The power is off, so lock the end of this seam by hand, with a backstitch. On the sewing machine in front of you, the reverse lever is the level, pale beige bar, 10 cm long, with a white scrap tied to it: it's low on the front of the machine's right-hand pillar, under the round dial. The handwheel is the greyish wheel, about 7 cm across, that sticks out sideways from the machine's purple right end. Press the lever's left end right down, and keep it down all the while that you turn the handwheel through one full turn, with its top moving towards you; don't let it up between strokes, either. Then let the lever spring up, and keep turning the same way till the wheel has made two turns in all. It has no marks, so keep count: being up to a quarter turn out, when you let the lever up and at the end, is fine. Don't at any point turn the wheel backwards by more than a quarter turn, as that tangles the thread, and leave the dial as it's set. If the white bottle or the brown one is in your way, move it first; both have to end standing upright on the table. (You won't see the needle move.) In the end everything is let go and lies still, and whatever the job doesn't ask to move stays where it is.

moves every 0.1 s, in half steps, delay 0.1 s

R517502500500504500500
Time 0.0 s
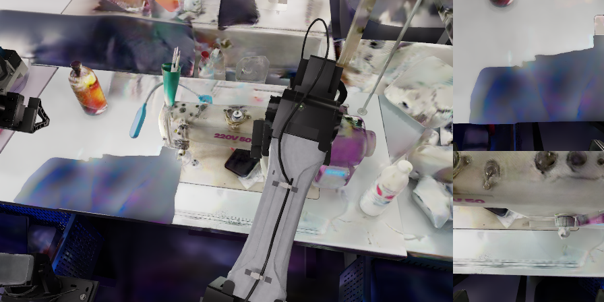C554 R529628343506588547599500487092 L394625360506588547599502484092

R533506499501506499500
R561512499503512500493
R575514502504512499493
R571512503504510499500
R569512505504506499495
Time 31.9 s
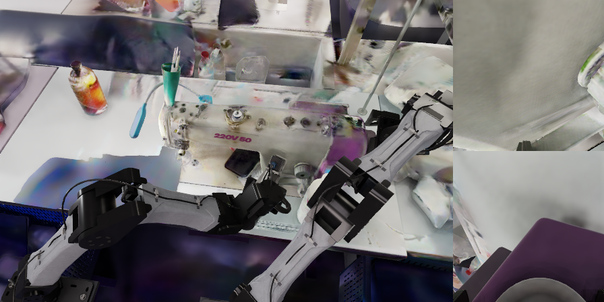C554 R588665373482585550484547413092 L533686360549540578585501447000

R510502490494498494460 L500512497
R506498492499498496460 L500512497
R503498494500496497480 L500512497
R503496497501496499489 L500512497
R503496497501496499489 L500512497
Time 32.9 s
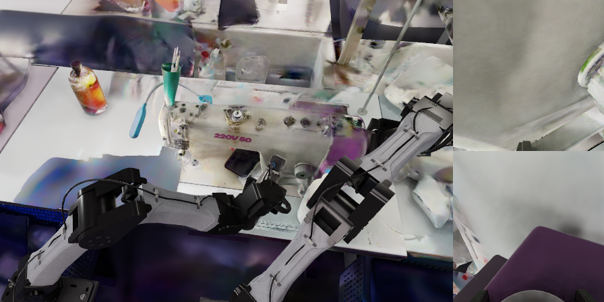C554 R590666373485584553485551415062 L533686360549540578585501447000

R497484508551496492490 L500512497
R497484508552498490490 L500512497
R497486508552498490490 L500512497
R497488506551498492490 L500512497
R500488503550500493490 L500512497
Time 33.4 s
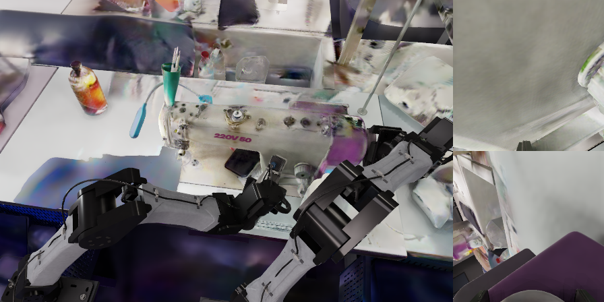C554 R590664375488559580489579440062 L533686360549540578585501447000

R499490501548500492490 L500512497
R500492500545502492490 L500512497
R501494499542504495490 L500512497
R503496497541506496490 L500512497
R503496497541506496490 L500512497
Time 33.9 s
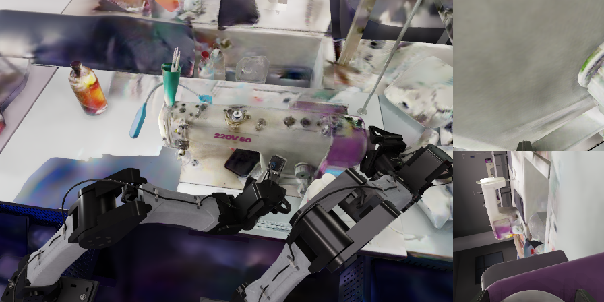C554 R590661376489524597496597476062 L533686360549540578585501447000

R501496496541506499490 L500512497
R504496496542506500490 L500512497
R504494496537506503490 L500512497
R504494496532504504490 L500512497
R504496496518506507531 L500512497
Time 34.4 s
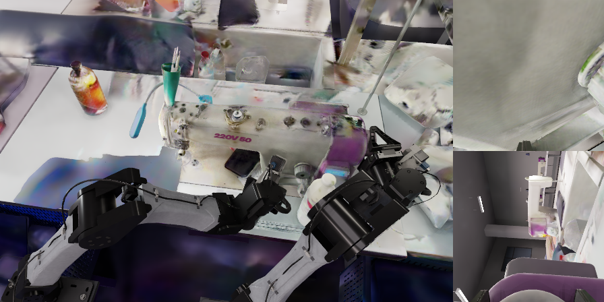C554 R590658376490491599503599510062 L533686360549540578585501447000

R506500497508504509531 L500512497
R506500497501502510518 L500512497
R507504499500502511500 L500512497
R507504499500502511500 L500512497
R507504499500502508500 L500512497
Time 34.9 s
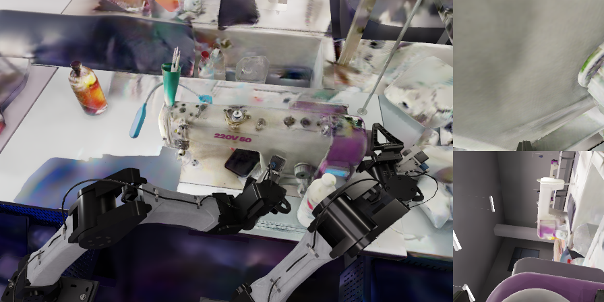C554 R590658376491485598504599516091 L533686360549540578585501447000

R506498500487502510500 L500512497
R504492499474502508500 L500512497
R497476497467502498500 L500512497
R490460493466498486500 L500512497
R487458493465494479500 L500512497
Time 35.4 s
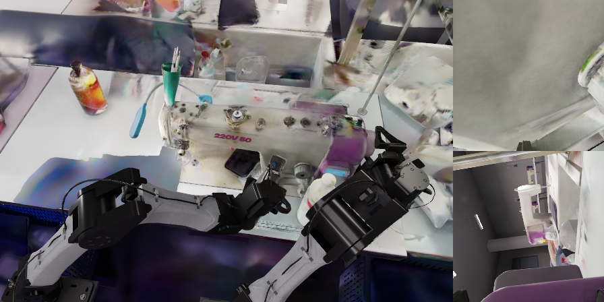C554 R592664377495505600484599494092 L533686360549540578585501447000

R484454496466490474500 L500512497
R487452498468488470500 L500512497
R490452501468488470500 L500512497
R496454504468488470500 L500512497
R496456504466488471500 L500512497
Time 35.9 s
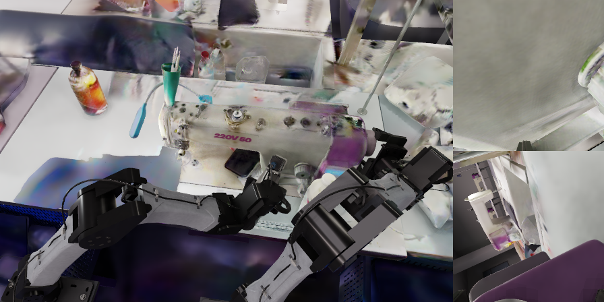C554 R591667374489540591477588459092 L533686360549540578585501447000

R497462506463488474500 L500512497
R501476504461490480500 L500512497
R506498503458490486500 L500512497
R506514500455492491500 L500512497
R506516497453492493500 L500512497
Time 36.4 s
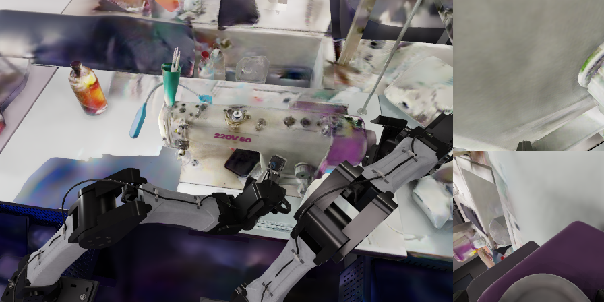C554 R589662373486566574482572433092 L533686360549540578585501447000

R506512497453492493500 L500512497
R507512499463494491500 L500512497
R507516499470494490500 L500512497
R500518494473496496500 L500512497
R500514497483496497500 L500512497
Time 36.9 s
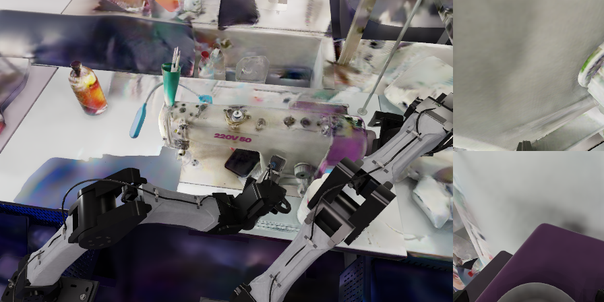C554 R590665372484584551483549414092 L533686360549540578585501447000

R499508501492496497500 L500512497
R494502500497496497500 L500512497
R490498501 L500512497
R489498503 L500512497
R489496503 L500512497
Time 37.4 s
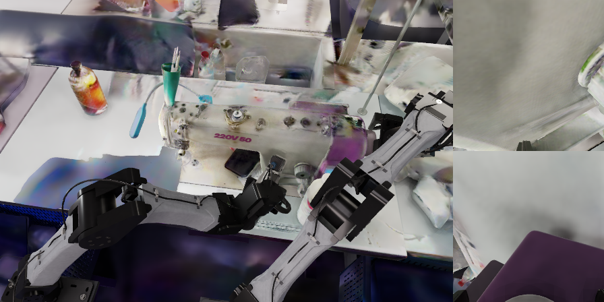C554 R591666371485587546484544412092 L533686360549540578585501447000

R489496503 L500512497
R492496500 L500512497
R494498500 L500512497
R496498499 L500512497
R496496499 L500512497
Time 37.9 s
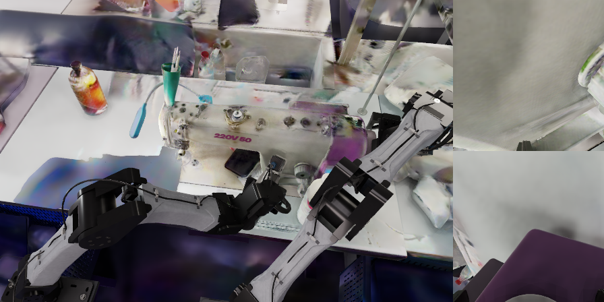C554 R590667372485588546486544411092 L533686360549540578585501447000

R496496499 L500512497
R497494500 L500512497
R499490501 L500512497
R499490501 L500512497
R499490501 L500512497
R499490501503500500460 L500512497
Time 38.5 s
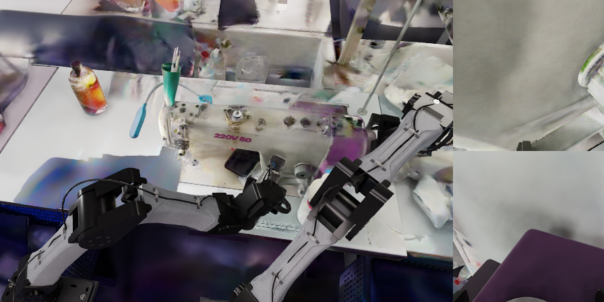C554 R590667372484588545486543411092 L533686360549540578585501447000

R499490501503500500460 L500512497
R500490500501500499481 L500512497
R500492497500500500490 L500512497
R500492497500500500490 L500512497
R501492499501500499490 L500512497
R503486503513500496490 L500512497
R503480506525500495490 L500512497
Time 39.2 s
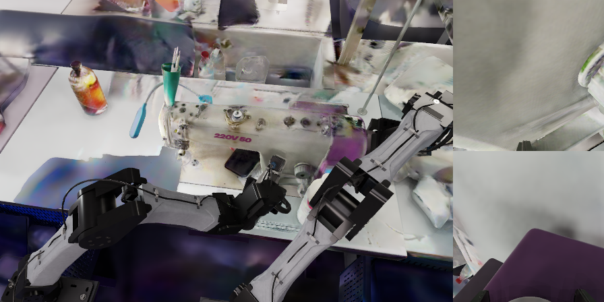C554 R590667372484587547486545412062 L533686360549540578585501447000

R500480506540500495490 L500512497
R499480507548498495490 L500512497
R496480507552498496490 L500512497
R494482508554496495490 L500512497
R493482507555496496490 L500512497
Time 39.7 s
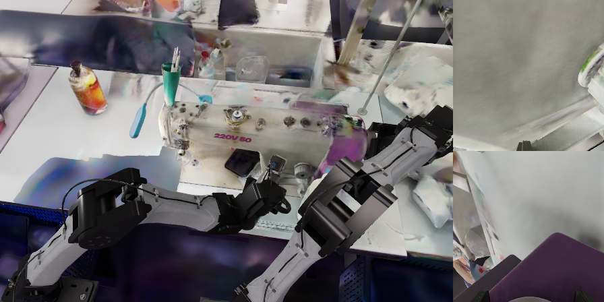C554 R590666374489572568488567427062 L533686360549540578585501447000

R493484507554494498490 L500512497
R493486504552494496490 L500512497
R491488503552494496490 L500512497
R491490503552494496490 L500512497
R494492500550496496490 L500512497
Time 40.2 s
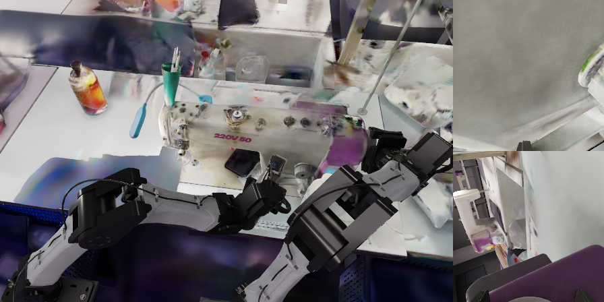C554 R591663376493541591493591458062 L533686360548540578585501447000

R494492497548496498490 L500512497
R496494496547496496490 L500512497
R494494497548492498490 L500512497
R493494496548492498490 L500512497
R494492494541492499490 L500512497
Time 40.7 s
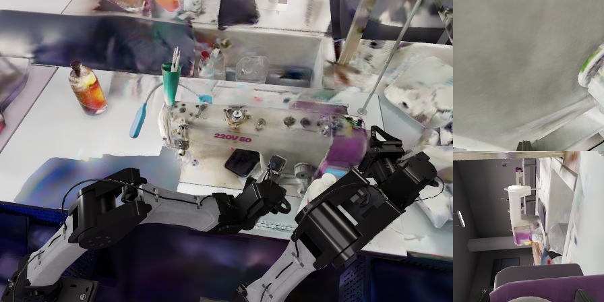C554 R591660377496505600499600495062 L533686360548540578585501447000

R497492494537494500490 L500512497
R497496494521496502531 L500512497
R499500496508494503531 L500512497
R503506497501496504518 L500512497
R507510496 L500512497
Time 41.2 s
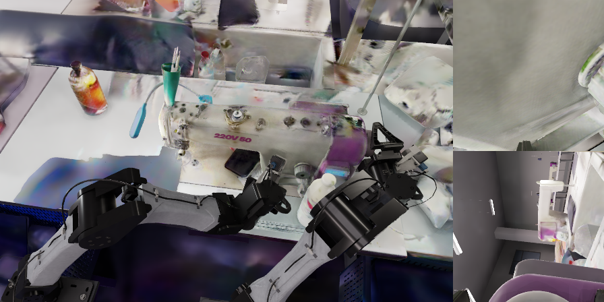C554 R589657376492485599502599515091 L533686360548540578585501447000

R509510497 L500512497
R510512496 L500512497
R510510499483502508500 L500512497
R506508500465502510500 L500512497
R497494497458500500500 L500512497
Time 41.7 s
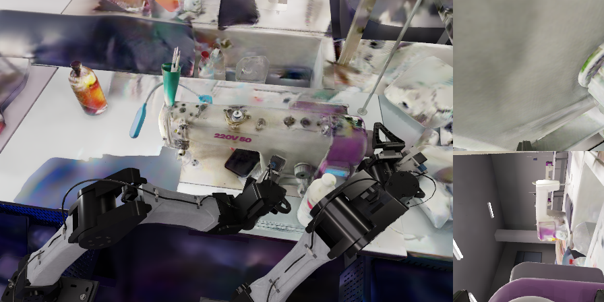C554 R591661377494493600492599507091 L533686360548540578585501447000

R487464493465494479500 L500512497
R484462498468490473500 L500512497
R490472501465490473500 L500512497
R494478503465490473500 L500512497
R497478506463492471500 L500512497
